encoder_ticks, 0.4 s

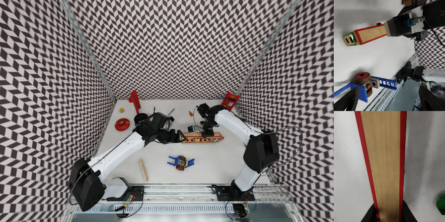R joints 22 106 87 -71 0 -68, 313 -173 100, -2 0 -100, 100 1 -2, 31. L joints -38 81 64 -32 35 -39, 236 5 195, 6 -78 -63, -24 -62 75, 85. Camera -44 66 797, 63 1 -78, 0 -100 -1
2299,3249,3035,1236,2045,1273,31,1613,2975,2779,1679,2443,1610,85

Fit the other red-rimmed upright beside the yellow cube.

2303,3243,3025,1245,2047,1271,0,1613,2975,2779,1679,2443,1610,85
